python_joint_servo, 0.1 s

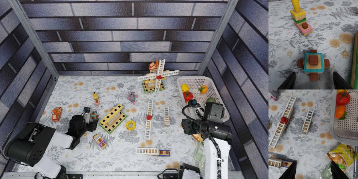R joints -18 51 58 -66 -16 -23, 216 -326 205, 56 10 -82, 17 -99 0, 58. L joints -16 93 17 45 -1 -1, 345 209 21, 82 -21 -53, -25 -97 0, 65. Camera -120 -59 874, 64 0 -77, 0 -100 0
right.servo_j([-0.313, 0.882, 1.020, -1.154, -0.276, -0.403])
right.gripper.move(0.058)
left.servo_j([-0.281, 1.628, 0.299, 0.777, -0.025, -0.016])
left.gripper.move(0.065)

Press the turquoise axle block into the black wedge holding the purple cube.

left.servo_j([-0.283, 1.625, 0.306, 0.802, -0.027, -0.016])
